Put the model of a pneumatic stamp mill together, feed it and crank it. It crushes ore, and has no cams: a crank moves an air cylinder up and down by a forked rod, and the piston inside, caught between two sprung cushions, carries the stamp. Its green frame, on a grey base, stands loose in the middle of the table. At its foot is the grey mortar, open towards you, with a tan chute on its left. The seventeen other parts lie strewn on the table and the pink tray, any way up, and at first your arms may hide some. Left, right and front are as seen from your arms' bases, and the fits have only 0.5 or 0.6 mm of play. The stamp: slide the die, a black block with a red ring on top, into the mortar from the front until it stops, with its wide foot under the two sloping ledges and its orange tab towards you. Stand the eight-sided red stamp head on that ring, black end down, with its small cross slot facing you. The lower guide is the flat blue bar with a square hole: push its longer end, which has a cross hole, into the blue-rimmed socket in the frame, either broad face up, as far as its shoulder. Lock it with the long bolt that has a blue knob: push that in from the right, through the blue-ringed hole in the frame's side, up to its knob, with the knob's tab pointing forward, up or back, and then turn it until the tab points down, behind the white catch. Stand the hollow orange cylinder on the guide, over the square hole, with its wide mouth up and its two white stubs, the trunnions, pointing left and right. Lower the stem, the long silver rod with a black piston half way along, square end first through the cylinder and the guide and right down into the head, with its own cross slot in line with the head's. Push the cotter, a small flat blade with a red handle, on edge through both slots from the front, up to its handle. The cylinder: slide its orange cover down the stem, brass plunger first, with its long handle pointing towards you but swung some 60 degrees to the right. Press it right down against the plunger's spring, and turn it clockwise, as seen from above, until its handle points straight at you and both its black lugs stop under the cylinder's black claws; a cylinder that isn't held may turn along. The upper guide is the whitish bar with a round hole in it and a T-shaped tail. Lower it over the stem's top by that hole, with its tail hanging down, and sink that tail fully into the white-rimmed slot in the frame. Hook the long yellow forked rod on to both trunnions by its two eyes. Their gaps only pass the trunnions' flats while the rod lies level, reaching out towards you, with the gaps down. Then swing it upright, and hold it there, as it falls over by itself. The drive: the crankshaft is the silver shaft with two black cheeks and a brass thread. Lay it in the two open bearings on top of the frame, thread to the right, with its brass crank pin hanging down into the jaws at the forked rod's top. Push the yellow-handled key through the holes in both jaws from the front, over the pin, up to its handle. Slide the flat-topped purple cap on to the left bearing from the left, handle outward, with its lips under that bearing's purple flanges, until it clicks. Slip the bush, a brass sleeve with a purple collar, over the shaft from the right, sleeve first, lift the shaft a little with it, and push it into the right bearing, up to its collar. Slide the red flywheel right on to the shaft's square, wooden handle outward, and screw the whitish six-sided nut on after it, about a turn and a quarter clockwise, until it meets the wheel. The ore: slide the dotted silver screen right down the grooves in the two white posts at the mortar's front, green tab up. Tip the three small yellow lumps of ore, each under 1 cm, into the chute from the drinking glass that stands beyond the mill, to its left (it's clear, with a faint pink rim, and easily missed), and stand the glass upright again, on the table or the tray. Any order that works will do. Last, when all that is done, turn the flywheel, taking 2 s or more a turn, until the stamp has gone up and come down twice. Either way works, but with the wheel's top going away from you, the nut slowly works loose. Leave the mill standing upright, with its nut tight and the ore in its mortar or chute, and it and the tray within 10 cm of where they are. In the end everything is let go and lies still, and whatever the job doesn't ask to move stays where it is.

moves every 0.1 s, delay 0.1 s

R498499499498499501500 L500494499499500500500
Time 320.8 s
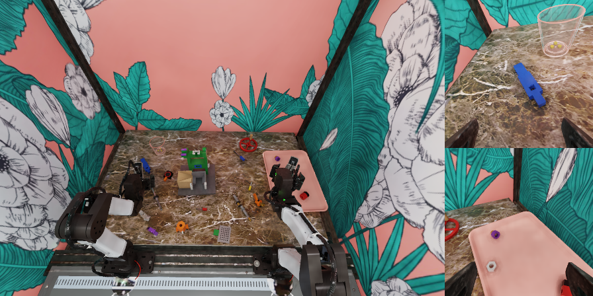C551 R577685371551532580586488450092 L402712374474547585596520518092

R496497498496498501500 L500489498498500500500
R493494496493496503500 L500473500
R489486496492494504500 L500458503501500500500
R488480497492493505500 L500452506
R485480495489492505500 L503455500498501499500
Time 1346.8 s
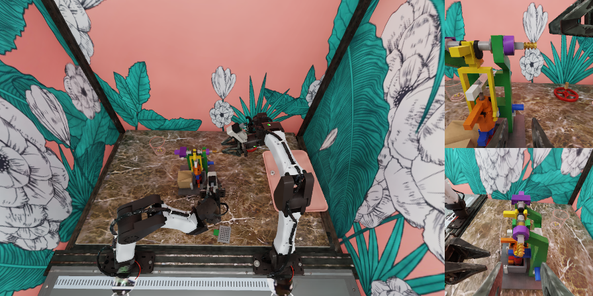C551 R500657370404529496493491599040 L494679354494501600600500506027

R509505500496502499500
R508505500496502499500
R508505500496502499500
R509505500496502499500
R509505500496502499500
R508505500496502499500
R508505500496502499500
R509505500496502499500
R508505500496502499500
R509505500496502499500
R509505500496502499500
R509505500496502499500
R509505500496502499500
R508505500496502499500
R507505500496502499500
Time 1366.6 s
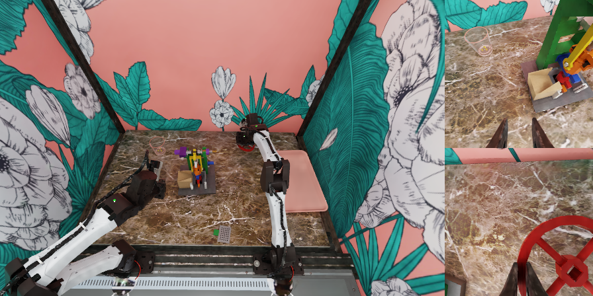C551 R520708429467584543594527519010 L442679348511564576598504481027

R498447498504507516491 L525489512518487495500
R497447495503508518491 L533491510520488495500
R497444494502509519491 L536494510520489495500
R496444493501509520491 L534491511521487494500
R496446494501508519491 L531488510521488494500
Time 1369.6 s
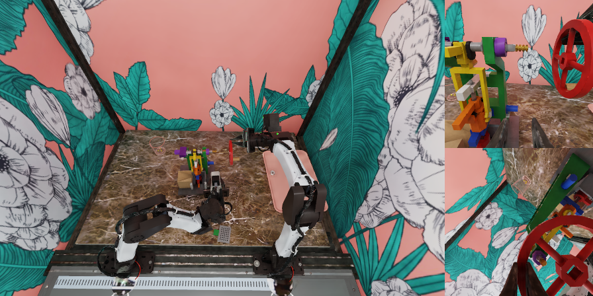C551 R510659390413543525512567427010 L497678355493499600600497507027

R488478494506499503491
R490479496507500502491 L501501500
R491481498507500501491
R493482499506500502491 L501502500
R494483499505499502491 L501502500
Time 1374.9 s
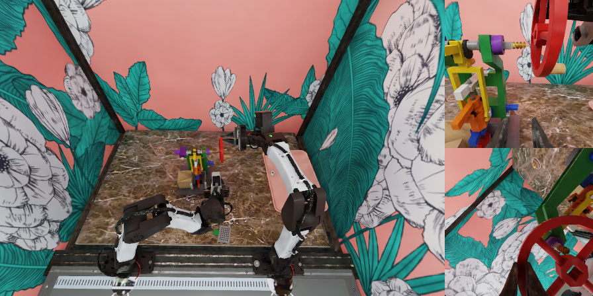C551 R500650387410537524511572432010 L497679355494500600600500506027

R496514503497504498491
R496514503497504498491
R496513504497504498491
R498512504497503498491
R499512503497503498491
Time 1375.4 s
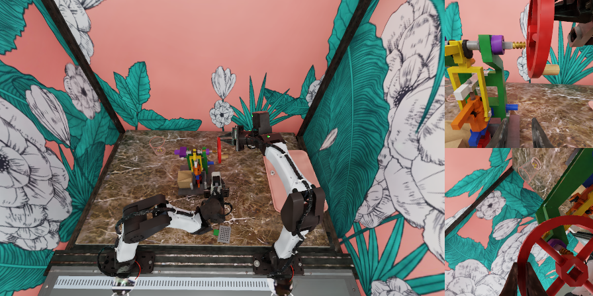C551 R497650387410537525511572432010 L497679355494500600600500506027

R501512504497503498491
R501512504497503498491
R501512504497503498491
R501512504497503498491
R501512504497503498491
R501511503497503499491
R500510502498502499491
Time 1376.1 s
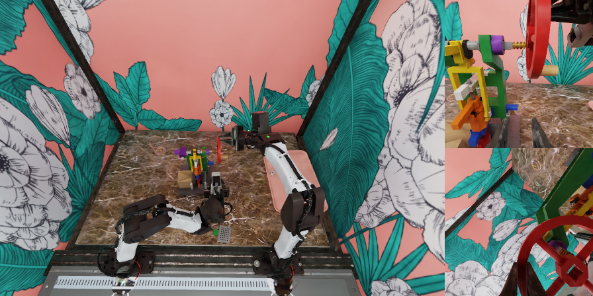C551 R497651388411538526511572431010 L497679354494500600600500506027

R500507502
R500502501
R500502501
R500502501
R500502501
R499502501
R499502501
R500502501
R500502501
R500502501
R500502501
R500502501
R500502500
R500502500
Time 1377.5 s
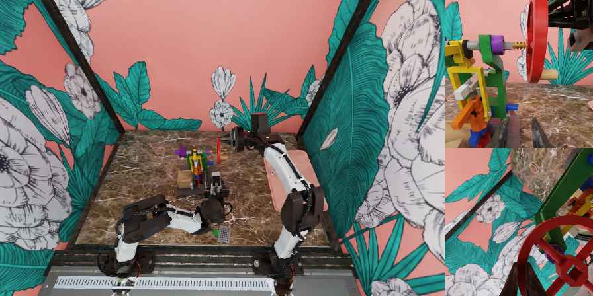C551 R497653388412539526510571430010 L497679354494500600600500506027

R500502500
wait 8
R498500500
R497500500
R495500500
R494501500
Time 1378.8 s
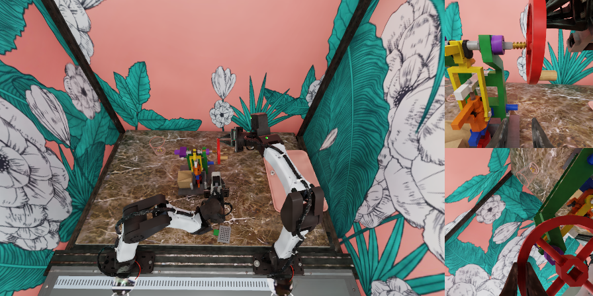C551 R497653388412539526510571430010 L497679354494500600600500506027

R494501500
R493501500
R494500499
R496500500
R498500500
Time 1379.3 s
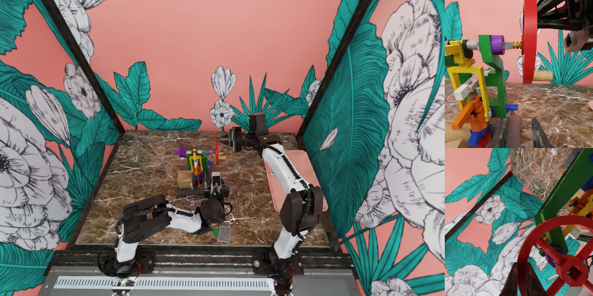C551 R496653388412539527510571430010 L497679354494500600600500506027

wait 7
R496501500500499501491
R492501500
R493501500
R492501500499498501491
R491502500498498501491
R490502500498498502491
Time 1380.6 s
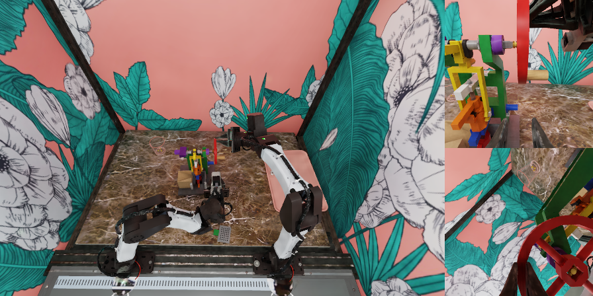C551 R494653388412539527510571430010 L497679354494500600600500506027

R490501500
R491501500
R493502500
R495501500
R496501500
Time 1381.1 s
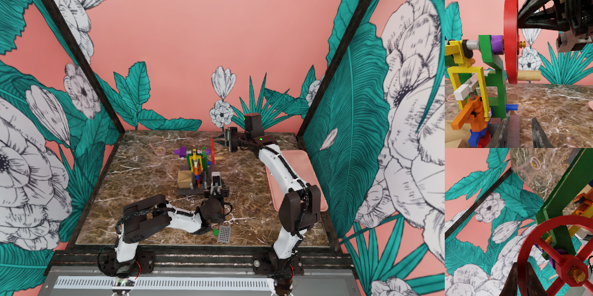C551 R491653388411538526510571430010 L497679354494500600600500506027

R497501500
R497501500
R497501500
R497501500
R497501500
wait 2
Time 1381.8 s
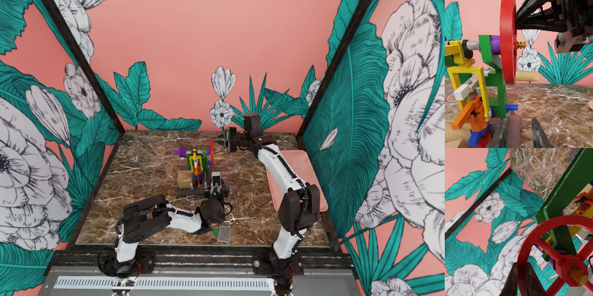C551 R490654388411538526510570430010 L497679354494500600600500506027

hold
hold
R498500500
R496500500500500499491
R496500499
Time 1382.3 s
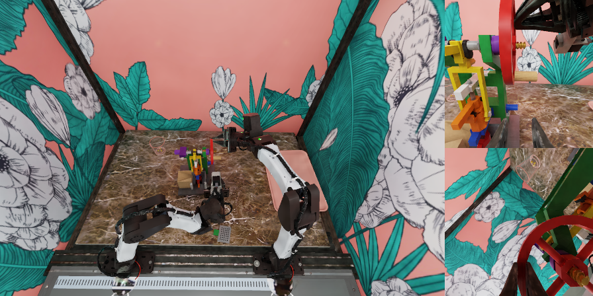C551 R490654388411538525510570430010 L497679354494500600600500506027

R496500499
R498500500
hold
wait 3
R499500500500501499517
R500500500500500500517
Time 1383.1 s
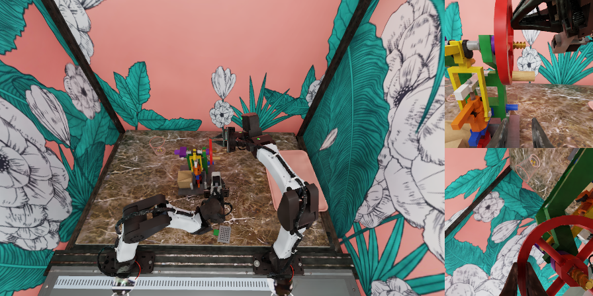C551 R489654388411538525510570430010 L497679354494500600600500506027

R500500500500500500514
R504500503
R506500504
R506501504
R506501504
R506501504
R506501504
R506501504
R506501504
R506501504
R505501504
R504501503
R504501503
R504501502
R503501502
R503501502
R503501502
R503501502
R503501502
R503501502
R502501501
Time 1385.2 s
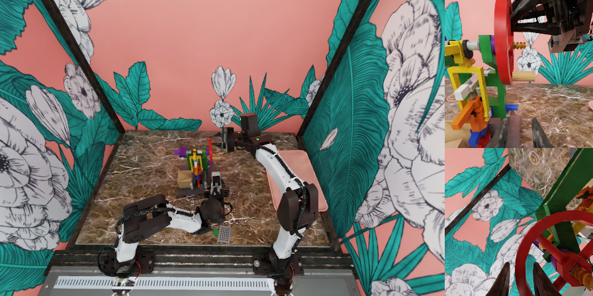C551 R488653387411538524511570430025 L497679354494500600600500506028

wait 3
R504500499
R508498497
R514496495
R516493493
R515491490
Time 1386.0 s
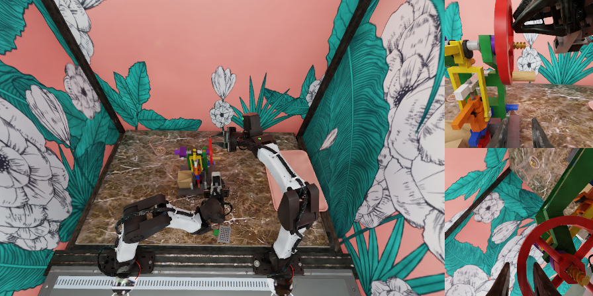C551 R491654388411539525510570429025 L497679354494500600600500506028

R510489488
R508486487502498501500
R508485486502498501500
R509485487502498501500
R509486487
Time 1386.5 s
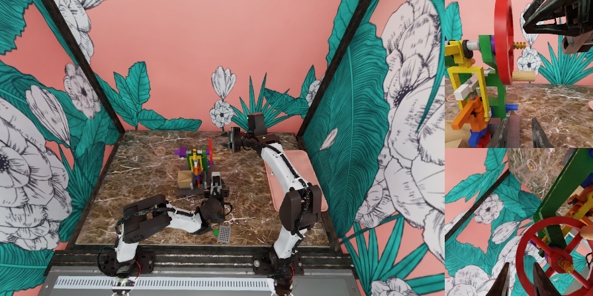C551 R495654388411539525511569428025 L497679354494500600600500506028

R508486488
R507486488502498501500
R505486489503498501500
R503486489503498501500
R501485490503499501500
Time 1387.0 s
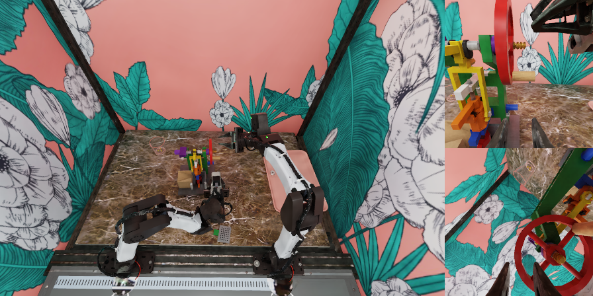C551 R497654387412540524511568428025 L497679354494500600600500506028

R500485490503499502500
R500486490503499502500
R500486491503499502500
R500488491
R500489492
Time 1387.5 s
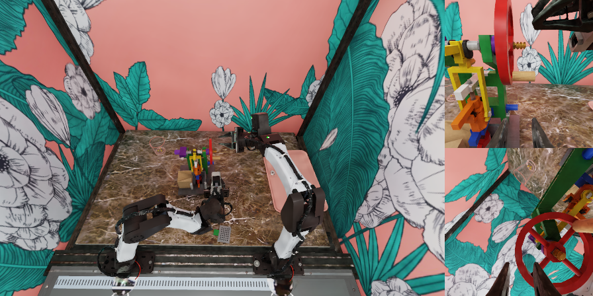C551 R498653386411540524511569428025 L497679354494500600600500506028

R500489492
R500489492
R500489492
R500489492
R500489492
R500491493
R500494494
R500496495
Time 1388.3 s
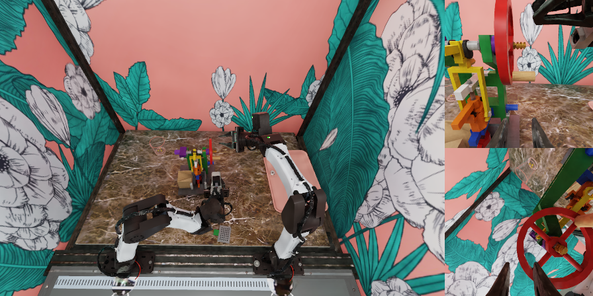C551 R498651385411539525511570429025 L497679354494500600600500506028

R500496495
R500496495
R500496495
R500497496
R499498498
R499501499
R499502500
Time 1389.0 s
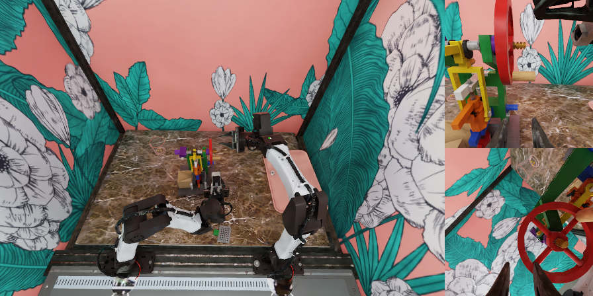C551 R498649384411537525511571430025 L497679354494500600600500506028

R499502500
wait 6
R502506504498499498517 L489501500496501502500
R504510507497499496517 L479502500493502504500
R515519508496500491510 L468503497490503504500
R526528511495500486500 L464504497487504503500
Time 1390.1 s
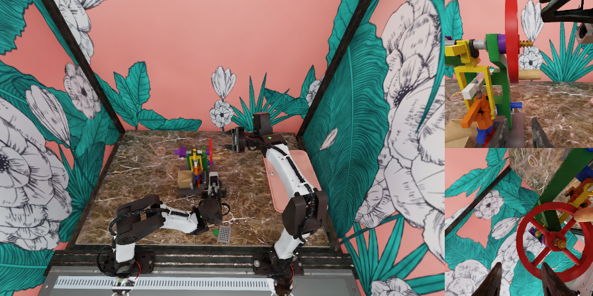C551 R498650384411539524512570430042 L493678354495503600600501505028

R530533510494501484500 L468511497487504504500
R534538507493500482500 L472517497486504505500
R535541503493499480500 L474521496485504506500
R537541502493498480500 L474522496485504506500
R540542501492498479500 L471519495485504505500
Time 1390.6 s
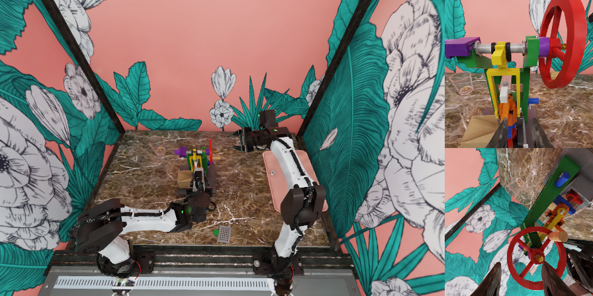C551 R509658388418553523522565427043 L480676353498516599600501502028

R541543500492498478500 L469517494485504505500
R538542498492497479500 L470517494486504505500
R539542497491497478500 L469517493485504506500
R540542497491497478500 L468518493484504506500
R540540497491497479500 L468518493484504506500
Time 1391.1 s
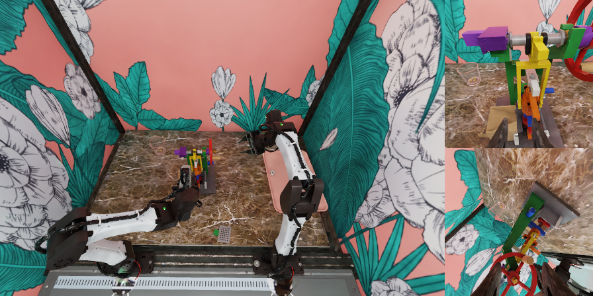C551 R522670390432570519536555425043 L468676352501529596600501498028

R542541496491497479500 L464517491483504506500
R542540497490497479500 L461518490481506508500
R540538497490496479500 L461518489481506508500
R539537496490496480500 L463508490482507506500
R539536494490497480500 L467501491483508504500
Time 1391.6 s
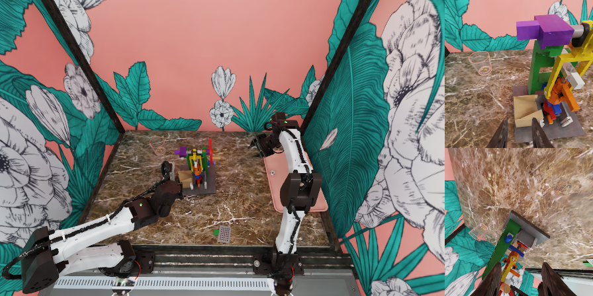C551 R536682392448584514548542423043 L452675351503544590600502496028

R539535493490497481500 L469491494484508502500
R533528493491498484500 L480486496488508501500
R534529495492498484500 L479490494488509501500
R536530497492498483500 L473499491485509503500
R539533498492497481500 L465502490483509504500
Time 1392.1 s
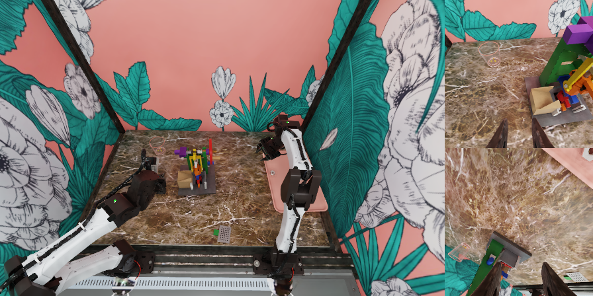C551 R547690392464593511555530422043 L438671351506557582600501493028

R532529497491498485500 L478499492487509502500
R532532496491498484500 L482501492486511502500
R535534495491498483500 L480504493484512502500
R538537495490498482500 L471503495483510502500
R541544491487498481500 L470501494484511501500
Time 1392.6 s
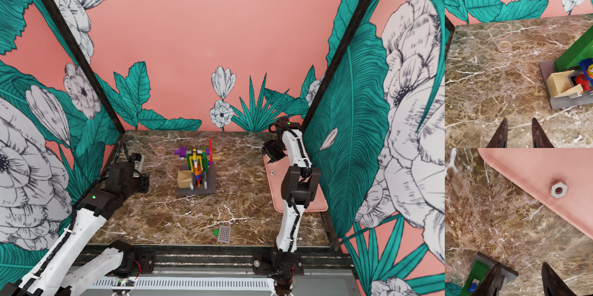C551 R557698393480598508560518422043 L423671350505571571600502491028

R541548488485498481500 L475501492484513500500
R533541486486498485500 L485500493488513500500
R528537487488498486500 L489499494489512499500
R524533489490498488500 L492499495491511499500
R520529489491498490500 L493498497493509499500
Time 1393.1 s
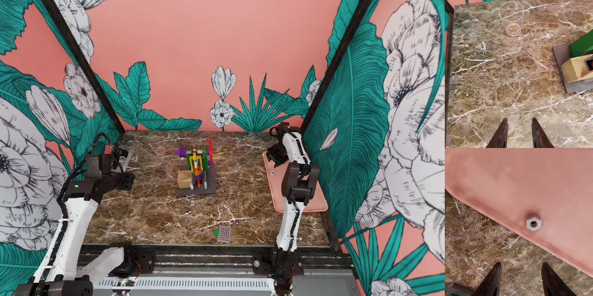C551 R567710393496600502563504422043 L410671348508581558599501486028

R515530489491499493500 L496498498495507499500
R512529489491499494500 L500499499496507499500
R509529489491499495500 L500498500497505499500
R508526489491499496500 L499497501498504499500
R506519489492500497500 L500498501
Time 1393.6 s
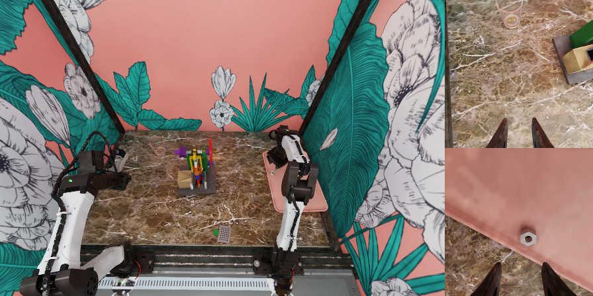C551 R570715394500600501563501423043 L407671347510585552598500481028

R505513490493500497500 L501499502500502499500
R504508490494500498500 L502500502
R503506491495500498500 L502501502500501500500
R503505490494500498500 L502501502
R503506489494500498500 L501502502
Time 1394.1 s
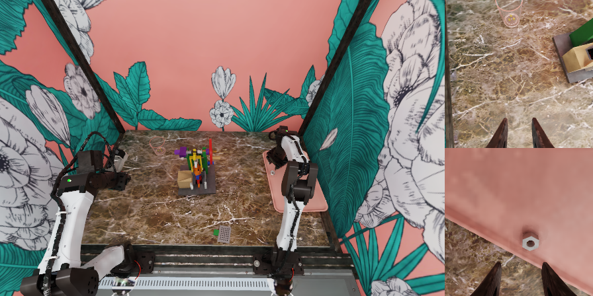C551 R570716395501600502563501423043 L407671347511585552598500481028

R503505488494500498500 L500502502
R503505488494500498500 L500501502
R503505488493500498500 L500502502
R503505488493500498500 L500502502
R503504489494500498500 L500501502
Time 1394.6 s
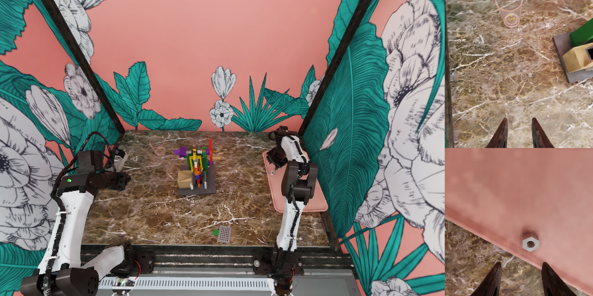C551 R570717395501600502563501423043 L407671347511585552598500481028

R503504489494500498500 L500501502
R503504489494500498500 L500501502
R503504489494500498500 L500502502
R503504489494500498500 L500502502
R503504489494500498500 L500502502
R503504489494500498500 L500501502
R503504490494500498500 L500501502
R502504493496500499500 L500502502
R502503496 L500501502
R501503499 L500501502
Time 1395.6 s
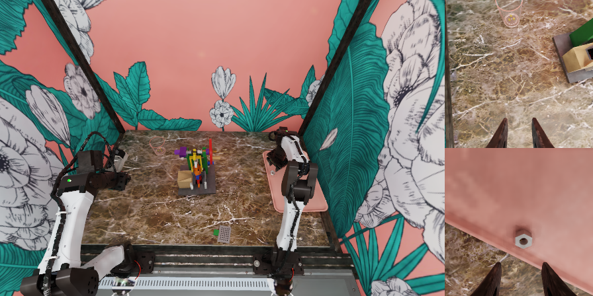C551 R570717392502600499563498423043 L407671347511585552598500481028

R501503499 L500501502
R501504499 L500502502
R501503499 L500501502
R501503499 L500501502
R501503499 L500501502
R501503499 L500501502
R501504499 L500501502
R501503499 L500501502
R501503499 L500501502
R501503499 L500502502
R501503499
R501503499
R501503500
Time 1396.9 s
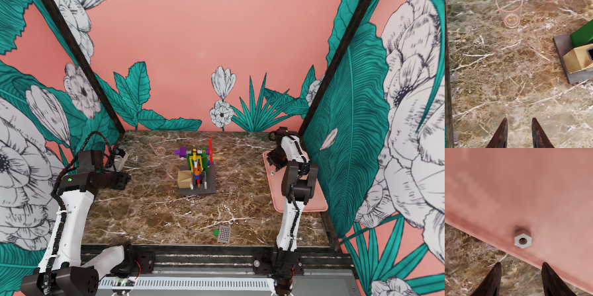C551 R570717392502600498563498423043 L406672348511585552598500481028

R501503500
R501508499
R502512499
R502518499499501500500
R502520501
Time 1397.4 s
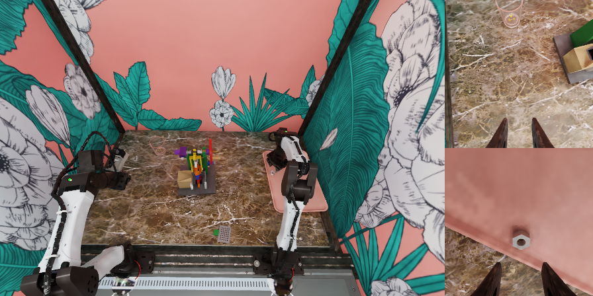C551 R570719391502600497563496423043 L406672348511585552598500480028

R502517503
R502515503
R502513504
R502513504
R502514504
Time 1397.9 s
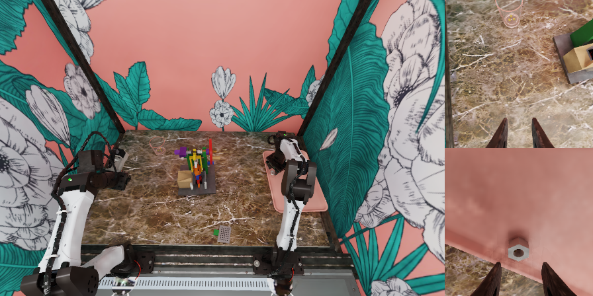C551 R570723391502600496563496423043 L406672348511585552598500480028

R501512503
R501512503
R501511503
R501510502
R501508502
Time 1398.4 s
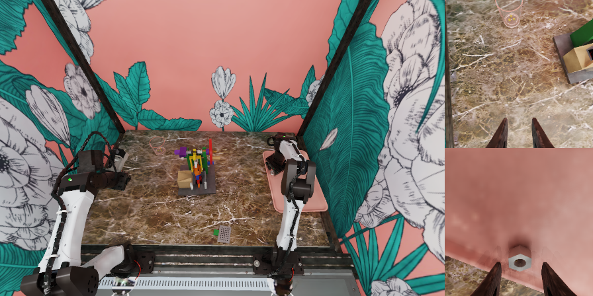C551 R570726391502600496563496423043 L406672348511585552598500480028

R501506502
R501505502
R501505502
R501505501
R501505501
R501505501
R501505501
R501505501
R501505501
R501505501
R501505501
R501504501
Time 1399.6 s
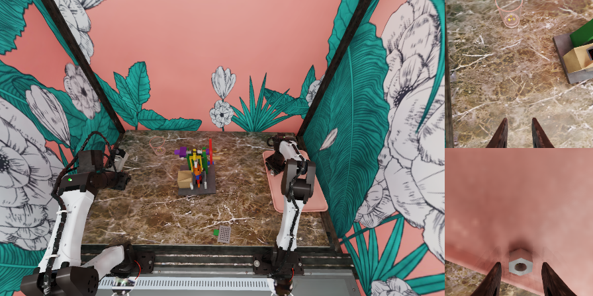C551 R571727391502600497563496423043 L406672348511585552598500480028

R501503501
R501503501
R501503501
R501503501
R501503501
R501503501
R501502501
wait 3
R500501500500501500460
